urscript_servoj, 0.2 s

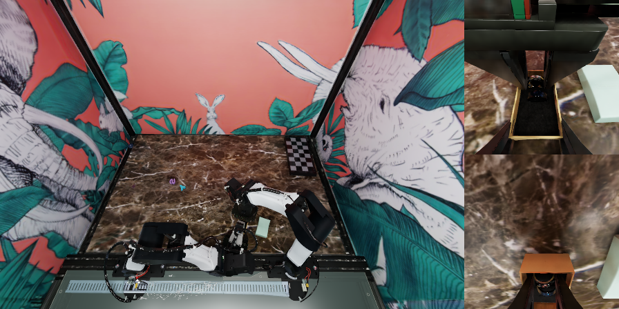R joints 45 95 57 -53 -1 64, 189 -112 31, -4 1 -100, -33 -94 0, 20. L joints -91 119 55 9 -60 -52, 138 -97 19, 86 -30 -42, -33 -94 0, 46. Camera -132 -54 874, 64 0 -77, 1 -100 1
servoj([0.7784, 1.6550, 0.9916, -0.9201, -0.0223, 1.1180]) # right
rq_move(202) # right
servoj([-1.5914, 2.0780, 0.9601, 0.1539, -1.0555, -0.9011]) # left
rq_move(133) # left

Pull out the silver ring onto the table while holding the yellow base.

servoj([0.7762, 1.6204, 1.0452, -1.0090, -0.0221, 1.1152]) # right
rq_move(212) # right
servoj([-1.5897, 2.0816, 0.9618, 0.1418, -1.0481, -0.8986]) # left
rq_move(145) # left
